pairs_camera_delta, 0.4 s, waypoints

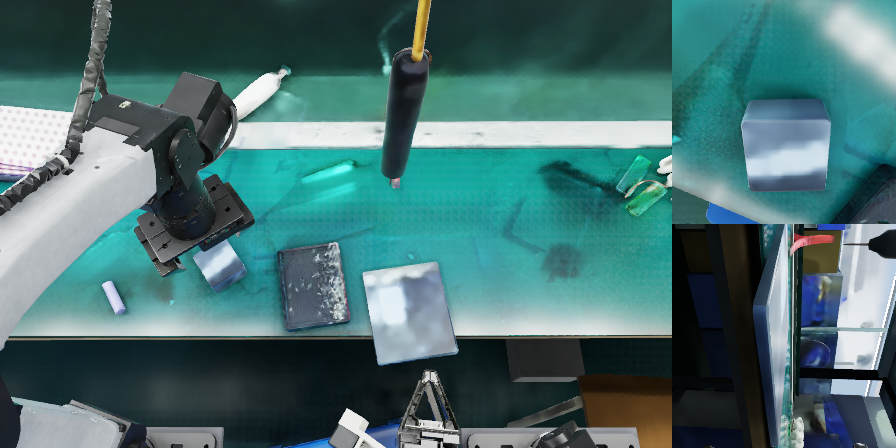R 112 200 684, 10 -89 45, -1 -46 -89, 58. L -157 28 680, 1 41 91, 83 -52 22, 77. Camera 720, -1 -40 -92

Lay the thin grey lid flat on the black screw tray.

R: position x=-1 y=-28 z=+11 rotation rx=-0.5 ry=-0.1 rz=-0.2 grip=-1 | L: position x=+0 y=-1 z=+0 rotation rx=+0.2 ry=+0.0 rz=-0.1 grip=-1
